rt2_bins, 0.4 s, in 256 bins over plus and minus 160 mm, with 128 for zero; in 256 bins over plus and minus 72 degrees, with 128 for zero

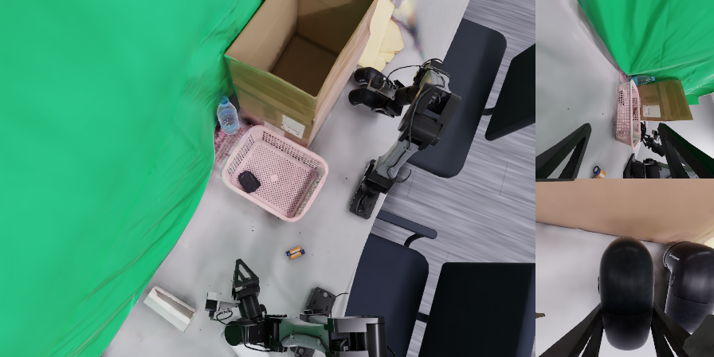R 97 -511 55, 59 4 -80, 11 -99 3, 56. L 265 191 118, 69 -69 -21, -1 -31 95, 91. Camera 171 189 1200, 12 -25 -96, -90 -44 0

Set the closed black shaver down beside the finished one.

0 128 128 125 129 128 128 115 128 128 128 128 128 128 1
